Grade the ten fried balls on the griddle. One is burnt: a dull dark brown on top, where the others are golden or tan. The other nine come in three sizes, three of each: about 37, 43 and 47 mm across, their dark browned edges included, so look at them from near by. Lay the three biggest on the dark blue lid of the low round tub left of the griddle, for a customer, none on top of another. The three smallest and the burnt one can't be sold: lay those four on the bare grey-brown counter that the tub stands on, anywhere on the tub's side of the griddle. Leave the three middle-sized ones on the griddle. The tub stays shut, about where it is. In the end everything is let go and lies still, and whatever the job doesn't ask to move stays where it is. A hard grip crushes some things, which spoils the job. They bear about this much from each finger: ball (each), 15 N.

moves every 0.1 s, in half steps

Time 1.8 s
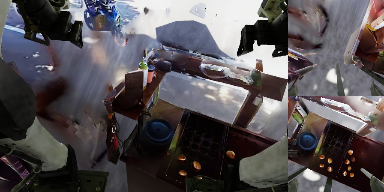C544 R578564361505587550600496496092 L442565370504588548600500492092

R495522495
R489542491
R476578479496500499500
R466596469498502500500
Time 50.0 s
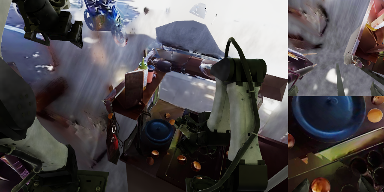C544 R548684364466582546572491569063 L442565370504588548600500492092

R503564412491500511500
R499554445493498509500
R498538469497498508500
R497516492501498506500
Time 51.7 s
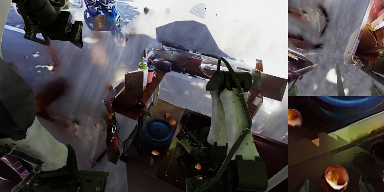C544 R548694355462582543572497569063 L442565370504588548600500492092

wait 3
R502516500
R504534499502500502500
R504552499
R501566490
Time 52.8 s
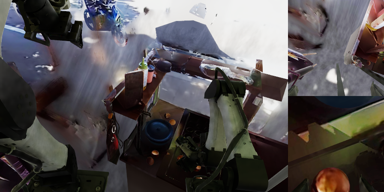C544 R549704356462581544572496569063 L442565370504588548600500492092

R497520492498500500479
R497516492498500500479
R497516492498500500489
R499516492
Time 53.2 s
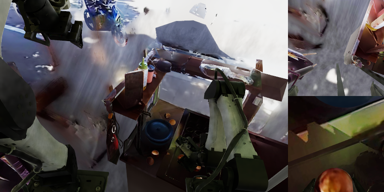C544 R549704356462581544572496569043 L442565370504588548600500492092

R499516492
R499512490
R499500494
R498490498
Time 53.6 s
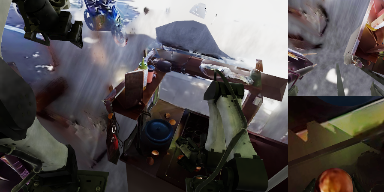C544 R549705356462581545572496569043 L442565370504588548600500492092

R498468500
R500444502
R501430506
R502428514
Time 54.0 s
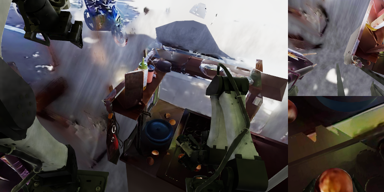C544 R549698355461582543572498569043 L442565370504588548600500492092

R501452508
R501472506
R501486506
R501486504
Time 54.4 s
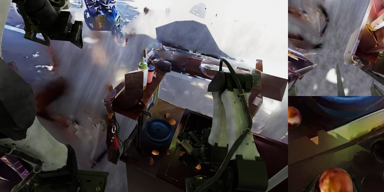C544 R549695355462582543572497569043 L442565370504588548600500492092

R501486506
R501486506
R501490508
R501494504
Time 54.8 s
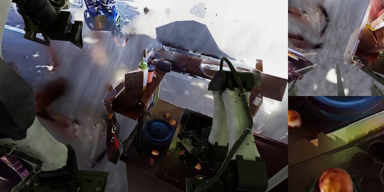C544 R549694356462581544573497569043 L442565370504588548600500492092

hold
hold
hold
hold
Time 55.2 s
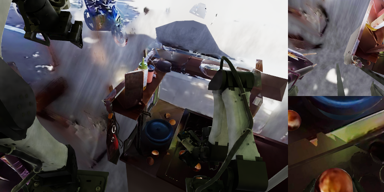C544 R549693356462582544573497568043 L442565370504588548600500492092

hold
R490484517500504502500
R482468534502506502500
R464450574506518503500
R457446599507530505500
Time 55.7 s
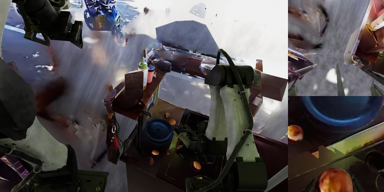C544 R544688361463581545574497567043 L442565370504588548600500492092

R448452624507542507500
R449460647509550507500
R451470649509552507500
R455478646511550507500
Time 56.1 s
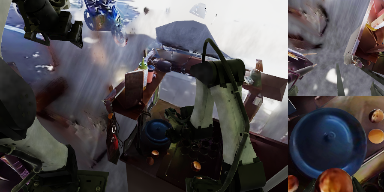C544 R533683381469579553585498553043 L442565370504588548600500492092

R460498624509540505500
R462514608508530503500
R471544567502520500500
R482568534496514498500
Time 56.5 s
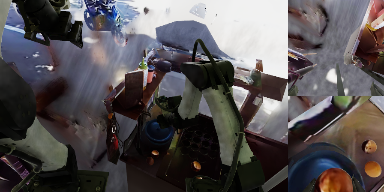C544 R525681397473574561590498543043 L442565370504588548600500492092

R493570511494510497500
R495556509496508498500
R499538508498506498500
R501526508
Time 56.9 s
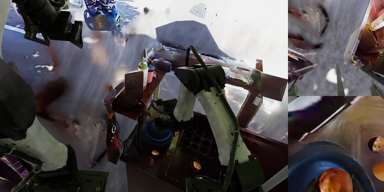C544 R523688398475576560592498540043 L442565370504588548600500492092

R505522505
R506522503
R506522503
R506522503
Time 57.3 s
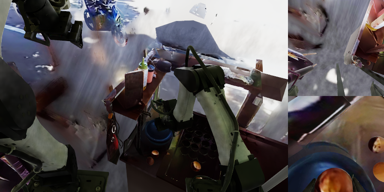C544 R523689399476576560592498540043 L442565370504588548600500492092

R506518501
R504510502
R501504504
hold
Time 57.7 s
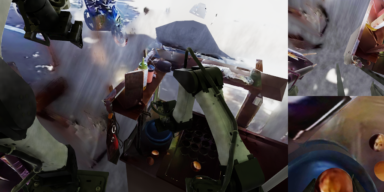C544 R524691399477577560592497539043 L442565370504588548600500492092

hold
hold
hold
R502500500500500500518
R502500500500500500518
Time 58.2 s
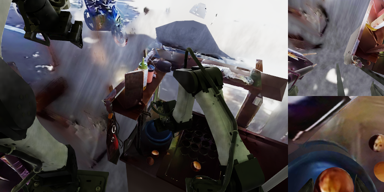C544 R524691399477576560592497539055 L442565370504588548600500492092

R500500500500500500509
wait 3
R500486502
R497474506
R512452500
R529428492
